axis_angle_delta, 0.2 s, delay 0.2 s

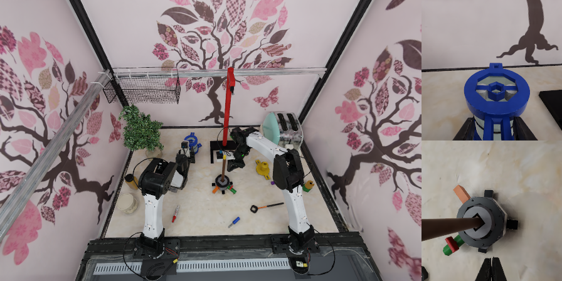R 341 -43 97, -28 43 -86, 96 13 -25, 0. L 495 184 93, 99 -11 -13, -11 -99 -1, 38. Camera -127 63 894, 65 -1 -76, -3 -100 -1

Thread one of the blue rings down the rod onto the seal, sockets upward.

right rotation: -1.00 -0.02 -0.10 0.1
left position: 0.0 -0.1 0.0; rotation: 0.07 -0.06 -1.00 0.3; gripper: 0.0
